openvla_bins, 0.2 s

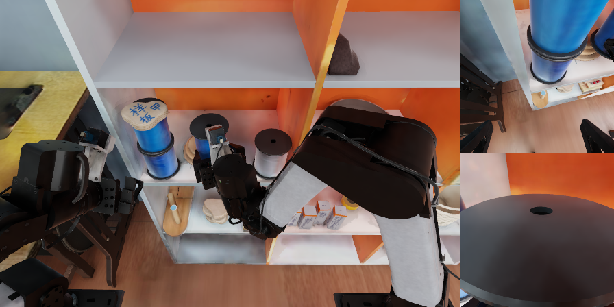R -42 -8 653, -34 -59 73, 94 -28 21, 75. L -236 59 565, 18 -13 97, 97 16 -16, 94. Camera 862, -1 -65 -76

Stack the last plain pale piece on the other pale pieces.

123 121 143 127 128 125 92 128 128 128 129 127 129 255
